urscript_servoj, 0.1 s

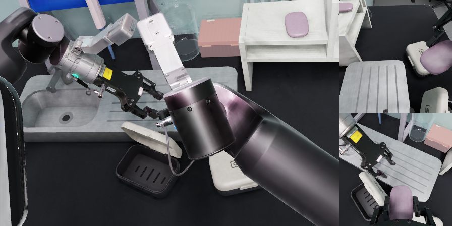R joints 38 28 -49 -122 102 57 -74, 427 -6 197, 62 33 -71, 49 -87 2, 43. L joints -61 34 62 -64 -19 16 -70, 502 82 112, 1 -67 -74, -100 -2 0, 41. Camera -5 -189 760, 57 28 -77, 18 -96 -22
servoj([0.6686, 0.4905, -0.8473, -2.1292, 1.7722, 0.9905, -1.2955]) # right
rq_move(96) # right
servoj([-1.0678, 0.5922, 1.0762, -1.1176, -0.3233, 0.2871, -1.2213]) # left
rq_move(105) # left

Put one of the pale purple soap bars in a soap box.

servoj([0.6857, 0.4458, -1.0331, -2.1505, 1.7380, 0.8752, -1.3249]) # right
rq_move(255) # right
servoj([-1.0678, 0.5928, 1.0765, -1.1172, -0.3240, 0.2858, -1.2206]) # left
rq_move(108) # left
